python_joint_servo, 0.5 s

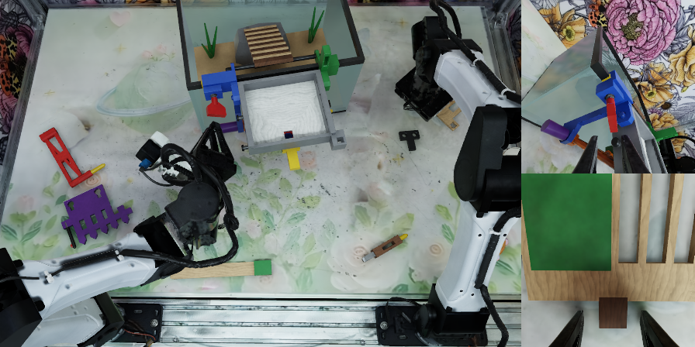R joints 0 129 99 -51 12 50, 469 -335 15, 16 -20 -97, -77 -63 0, 52. L joints -53 79 28 43 -50 -66, 314 101 192, 99 -5 -10, 6 -52 85, 23. Camera -1 3 844, 34 2 -94, 1 -100 -2
right.servo_j([0.005, 2.254, 1.727, -0.888, 0.209, 0.870])
right.gripper.move(0.052)
left.servo_j([-0.930, 1.380, 0.483, 0.751, -0.873, -1.145])
left.gripper.move(0.023)

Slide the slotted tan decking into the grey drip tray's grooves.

right.servo_j([0.005, 2.256, 1.729, -0.887, 0.209, 0.868])
right.gripper.move(0.009)
left.gripper.move(0.024)
